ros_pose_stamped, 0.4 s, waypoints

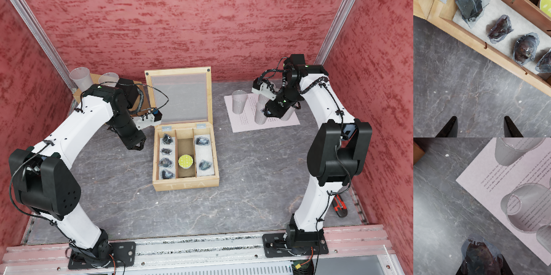R 425 -274 156, 26 25 -93, 75 -66 3, 24. L 321 197 149, 6 -6 -100, -83 -56 -1, 44. Camera -114 -22 821, 55 -2 -83, -5 -100 -1
right_pose: {position: {x: 0.4250, y: -0.2745, z: 0.1557}, orientation: {x: -0.894, y: -0.407, z: -0.176, w: 0.062}}
right_gripper: {position: 0.0235}
left_pose: {position: {x: 0.3214, y: 0.1970, z: 0.1490}, orientation: {x: 0.883, y: -0.468, z: 0.042, w: 0.014}}
left_gripper: {position: 0.0442}

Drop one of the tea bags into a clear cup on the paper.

right_pose: {position: {x: 0.4799, y: -0.3728, z: 0.1771}, orientation: {x: -0.920, y: -0.252, z: -0.291, w: 0.076}}
right_gripper: {position: 0.0000}
left_pose: {position: {x: 0.3479, y: 0.1486, z: 0.1206}, orientation: {x: 0.704, y: -0.710, z: 0.020, w: 0.029}}
left_gripper: {position: 0.0403}
